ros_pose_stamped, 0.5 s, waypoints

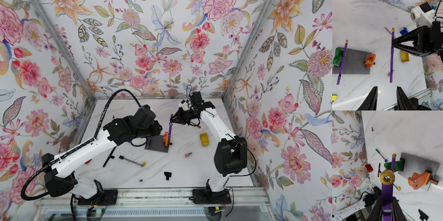R 358 -104 230, 14 77 -63, -4 -63 -78, 14. L 258 -23 299, 52 -47 -72, -10 -86 49, 29. Camera -120 -61 901, 64 0 -77, -1 -100 0
right_pose: {position: {x: 0.3579, y: -0.1040, z: 0.2296}, orientation: {x: -0.901, y: 0.050, z: -0.055, w: 0.428}}
right_gripper: {position: 0.0137}
left_pose: {position: {x: 0.2582, y: -0.0227, z: 0.2989}, orientation: {x: 0.926, y: 0.024, z: 0.273, w: 0.260}}
left_gripper: {position: 0.0293}

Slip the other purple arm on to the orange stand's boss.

right_pose: {position: {x: 0.3553, y: -0.0722, z: 0.2622}, orientation: {x: -0.871, y: 0.018, z: -0.054, w: 0.488}}
right_gripper: {position: 0.0000}
left_pose: {position: {x: 0.2586, y: -0.0226, z: 0.2998}, orientation: {x: 0.924, y: 0.026, z: 0.273, w: 0.266}}
left_gripper: {position: 0.0297}
